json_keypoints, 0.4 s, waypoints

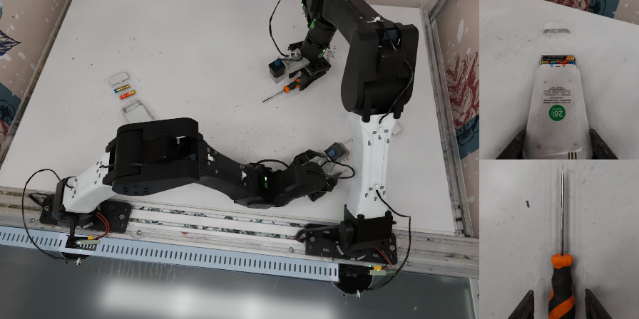R 413 -166 27, -17 17 -97, 80 60 -4, 45. L 179 -255 13, 57 -69 -44, -78 -63 -1, 55. Camera -114 -67 719, 38 4 -93, 11 -99 0
{"right": {"points": [433.3, -186.7, 143.3, 387.0, -185.2, 28.0, 438.8, -146.8, 25.7]}, "left": {"points": [110.3, -171.8, 65.3, 150.0, -278.6, 12.4, 207.8, -231.6, 13.2]}}

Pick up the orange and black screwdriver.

{"right": {"points": [437.5, -189.2, 129.8, 391.5, -184.3, 14.6, 443.4, -146.4, 13.4]}, "left": {"points": [110.4, -172.1, 65.6, 154.0, -275.6, 12.7, 203.8, -235.1, 13.4]}}
